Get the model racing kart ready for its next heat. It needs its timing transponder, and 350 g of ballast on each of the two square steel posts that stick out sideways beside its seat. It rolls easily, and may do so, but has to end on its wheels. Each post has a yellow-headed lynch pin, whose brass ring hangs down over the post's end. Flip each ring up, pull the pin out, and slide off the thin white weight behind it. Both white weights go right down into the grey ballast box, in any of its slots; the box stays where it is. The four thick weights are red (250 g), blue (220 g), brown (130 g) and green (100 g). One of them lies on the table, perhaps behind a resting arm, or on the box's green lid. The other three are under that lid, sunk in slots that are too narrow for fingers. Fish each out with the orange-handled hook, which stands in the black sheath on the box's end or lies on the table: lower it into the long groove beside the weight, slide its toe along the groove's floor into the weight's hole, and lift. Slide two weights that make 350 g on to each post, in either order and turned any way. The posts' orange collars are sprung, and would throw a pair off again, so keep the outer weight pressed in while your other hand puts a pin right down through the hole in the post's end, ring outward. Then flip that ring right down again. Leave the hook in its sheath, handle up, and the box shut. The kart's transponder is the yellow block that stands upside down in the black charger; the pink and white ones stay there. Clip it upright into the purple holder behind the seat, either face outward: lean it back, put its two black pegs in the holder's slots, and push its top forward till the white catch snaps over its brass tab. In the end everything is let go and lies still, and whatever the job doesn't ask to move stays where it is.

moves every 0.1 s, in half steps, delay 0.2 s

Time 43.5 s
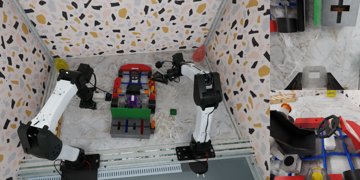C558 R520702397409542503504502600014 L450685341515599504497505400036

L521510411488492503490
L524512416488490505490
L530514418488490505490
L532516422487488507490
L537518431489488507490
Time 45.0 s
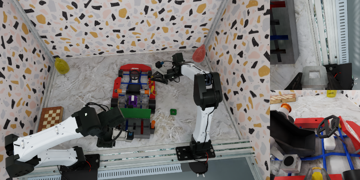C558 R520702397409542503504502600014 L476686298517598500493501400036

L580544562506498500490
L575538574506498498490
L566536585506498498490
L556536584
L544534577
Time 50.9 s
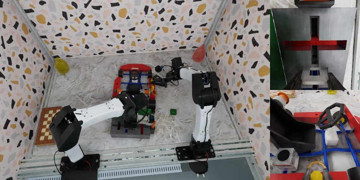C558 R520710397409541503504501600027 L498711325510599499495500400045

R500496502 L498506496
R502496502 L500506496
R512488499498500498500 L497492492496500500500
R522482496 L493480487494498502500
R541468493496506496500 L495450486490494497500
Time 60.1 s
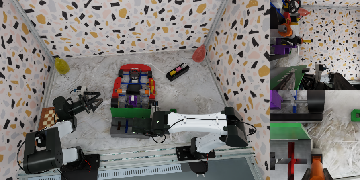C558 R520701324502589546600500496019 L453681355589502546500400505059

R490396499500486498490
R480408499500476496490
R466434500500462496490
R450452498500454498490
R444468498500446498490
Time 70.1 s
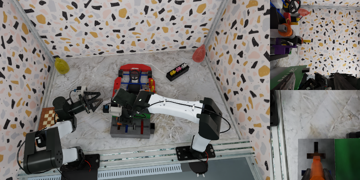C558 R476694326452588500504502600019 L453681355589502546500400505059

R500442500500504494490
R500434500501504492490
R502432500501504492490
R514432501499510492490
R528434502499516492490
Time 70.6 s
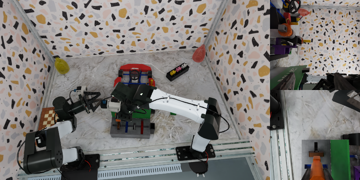C558 R476682327452588501504502600019 L453681355589502546500400505059

R528458500497514490490
R540454501499520490490 L501496492496502500500
R548444504499522492490 L503490482494504500500
R546440503500524494490 L504488478494506498500
R554418506502526498490 L517464457498514500505
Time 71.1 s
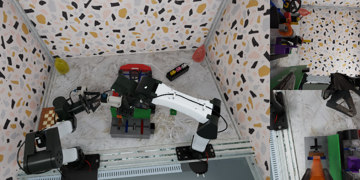C558 R479671326455589503510502599019 L454681355589503546500400506059

R564406509502530500490 L529446438498520500505
R562408509504528502490 L549442429502528500506
R554422508504526502490 L563456430502532500500
R548442504502522500490 L570482441494534500500
R534464504500518498490 L547498463490522499500
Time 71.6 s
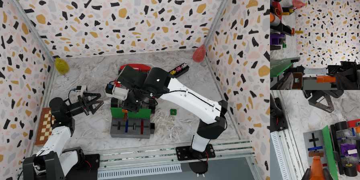C558 R487657327455589509522502597019 L459671346593501537501400500065

R526474506502514498490 L547502465494522500500
R518480507502512498490 L553506466498522500500
R514480507502510500490 L561508462498524500500
R509480509504510502490 L548510473498518500500
R505488510502508500490 L535514485498512500500
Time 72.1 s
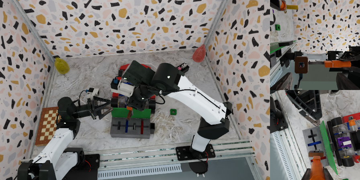C558 R492651327456589511528502596019 L472670336599502517502400502066

R503490510502508500490 L529516488500508500500
R501490508504508500490 L525518488500508500500
R499494510504506500490 L523518488500506500500
R497496508504506500490 L517518491500504500500
R497496508 L515518493500504500500
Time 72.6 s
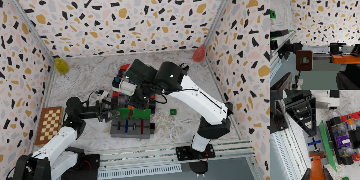C558 R493649327455589512530502595019 L480672331600502505502400503066

R498496506 L513518493
R496496506 L513518493498502500500
R496498504 L513518491498504500500
R496502502 L508516495
R498506500 L504514498
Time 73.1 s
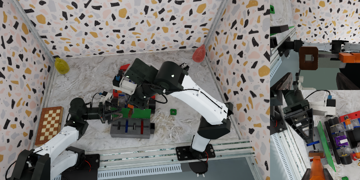C558 R493648328455588514532501595019 L484674329600503501503400503066

R498506500 L500510498
R500506500 L500510498
R500504500 L500510498
L500510498
L500508500
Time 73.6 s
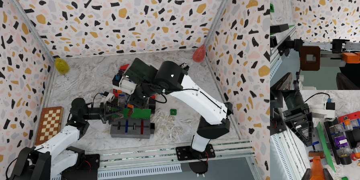C558 R493648328455588515533501595019 L484674329600503499503400503066

L500506502
L500502502
L500502500
hold
hold
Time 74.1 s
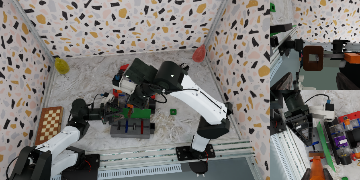C558 R493648328455588515533501595019 L484675329600503500503400504066

L508500499502500498500
L516500497504500496500
L526504496
L530504496
L532498500
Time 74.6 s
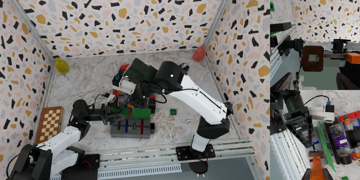C558 R493649328456588515533501595019 L486676328600502499502400503066

L530496504504498498500
L525496508
L521494510
L513488509506496498500
L507484511506496496500
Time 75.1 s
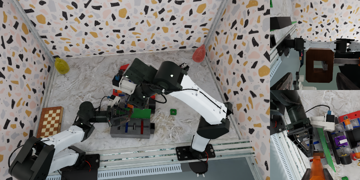C558 R493649328456588515533501595019 L492678326600502497502400504066

L503484510506498496500
L503484510506498496500
L503486508506500498491
L504486506506500498491
L502486506504500498482
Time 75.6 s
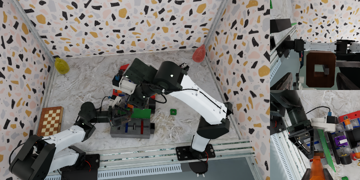C558 R493649328456588515533501595019 L493678326600502499502400504064

L502490504504500498482
L500496502502500500482
L500498500502500500482
L500498500502500500482
L500500500500500500482
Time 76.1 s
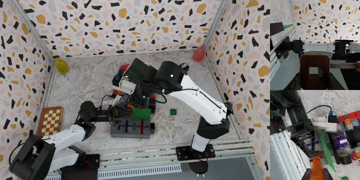C558 R493649328456588515533501595019 L494677327600501499501400502038

L500500500500500500491
L500500500500500500491
R500504500 L500496500500500500491
R498506500 L500494500
R500508500 L500488500
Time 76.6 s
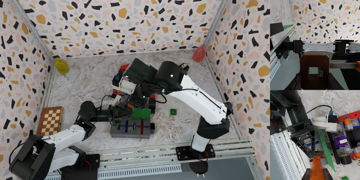C558 R493649328456588515533501595019 L494677327600501499501400502036

R500504500 L500482500
L500482500
R502490498502500506490 L500484498
R510484497502500506490 L490482499506498496490
R517484493502500506490 L484480501508500497490
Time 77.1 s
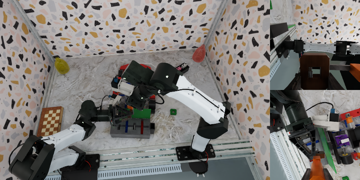C558 R492652329458590514533501595019 L494677327600503499503400505036

R521484491 L480480501508500497490
R521486489 L480482503508502497490
R521488489 L482484501508502497490
R521490491 L482486499506504496490
R523490490 L482486499506502496490
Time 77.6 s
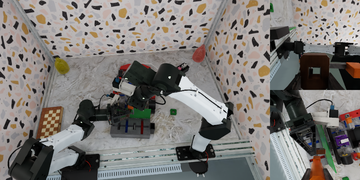C558 R493652328457589514533501595019 L492677329600503501503400505036

R521486491 L484486499506502496490
R517484493 L488486495506504496490
R515484493 L493486491506504496490
R514486495 L495486492506504496490
R512486495 L495486492506504496490
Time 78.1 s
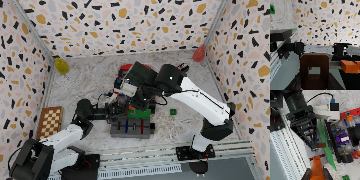C558 R494652328457589514533501595019 L489677330600503502503400505036

R512486495 L494486494506504496490
R512486495 L494488494506502496490
R508492497 L496490496
R504498498 L498494498
R500504498
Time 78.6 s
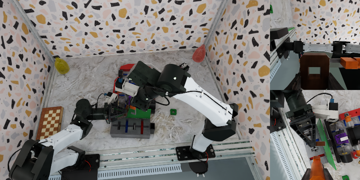C558 R495650327456588515533501595019 L489675329600502500502400503036

R500506500 L500504502
R498504500 L500504502
R498504500 L500506500
R498504500 L500506500
R498504500 L500506502
R498504500 L500506500
R498504500 L500506500
L500506500
L500506500
L500504500
hold
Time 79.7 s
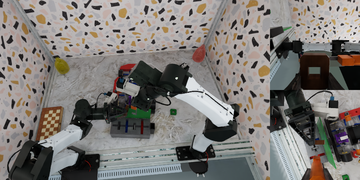C558 R496650327456589514532501595019 L489674329600501500501400501036

hold
L494498506498502502490
L487492509496504502490
R490508501502496502490 L472476528496500502490
R482516503504492506490 L463456539
R480514503503490508490 L465448542500500500490
R480522501505486510490 L461450541502500500490
R482528499507482515490 L457460543500498502490
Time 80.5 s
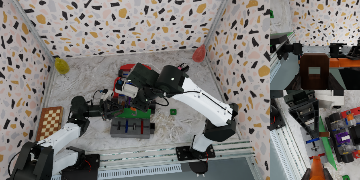C558 R495655327458590513531501595019 L483671334600501503501400502036

R484542497507480513490 L448462550500494502490
R484522499505484512490 L465470536
R478524502507484515490 L471494536500496500490
R476534502505482514490 L471516544500496500490
R482556499503478510490 L462528559500490500490
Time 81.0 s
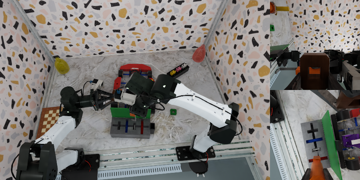C558 R494666326459591508522502597019 L474664344599501510501400500036

R484532501503484510490 L473514544504492500490
R482518503505486512490 L481516539508494501490
R482512503505486514490 L487526541512494501490
R486526501503486512490 L482544553510492503490
R490520499503488508490 L484554557508490503490
